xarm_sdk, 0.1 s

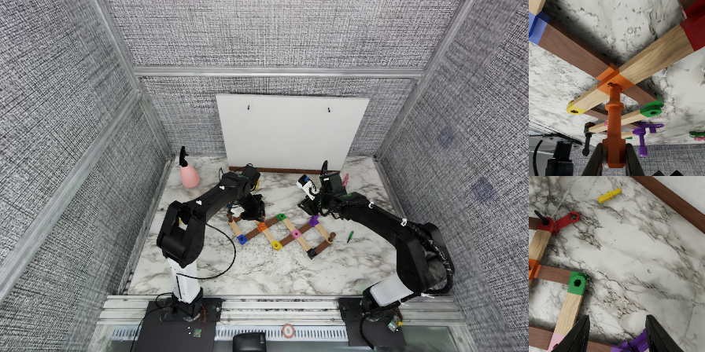R 368 -107 123, 48 48 -74, 71 -71 0, 50. L 303 67 103, -9 -45 -89, 98 -20 1, 19. Camera -124 59 886, 64 0 -77, 0 -100 0
right.set_servo_cartesian([368.4, -107.0, 123.0, 179.8, -42.3, 45.3])
right.set_gripper_position(457)
left.set_servo_cartesian([303.3, 66.8, 103.2, 179.6, 27.2, 78.1])
left.set_gripper_position(175)

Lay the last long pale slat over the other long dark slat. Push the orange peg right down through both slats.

right.set_servo_cartesian([368.4, -106.9, 123.0, 179.8, -42.3, 45.3])
left.set_servo_cartesian([303.1, 66.8, 100.9, 180.0, 27.2, 78.3])
left.set_gripper_position(47)
